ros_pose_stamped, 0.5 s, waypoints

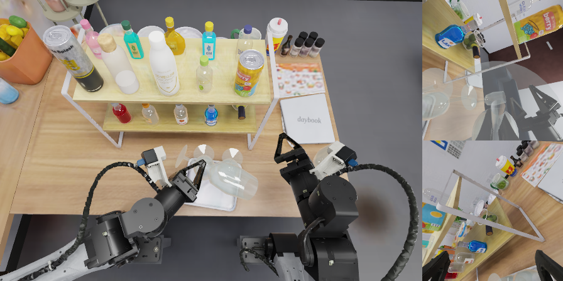R 243 -217 309, 95 8 -31, -21 -59 -78, 93. L 198 1 300, 78 -59 -18, -10 -41 91, 8. Camera 46 -16 828, 38 -1 -93, 1 -100 2
right_pose: {position: {x: 0.2429, y: -0.2170, z: 0.3094}, orientation: {x: -0.732, y: 0.347, z: -0.507, w: 0.294}}
right_gripper: {position: 0.0931}
left_pose: {position: {x: 0.1985, y: 0.0009, z: 0.3000}, orientation: {x: 0.740, y: 0.199, z: 0.393, w: 0.507}}
left_gripper: {position: 0.0078}

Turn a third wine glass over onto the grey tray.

right_pose: {position: {x: 0.2334, y: -0.3146, z: 0.2536}, orientation: {x: -0.825, y: 0.286, z: -0.487, w: 0.009}}
right_gripper: {position: 0.0928}
left_pose: {position: {x: 0.1696, y: -0.0272, z: 0.2671}, orientation: {x: 0.800, y: -0.081, z: 0.463, w: 0.373}}
left_gripper: {position: 0.0000}
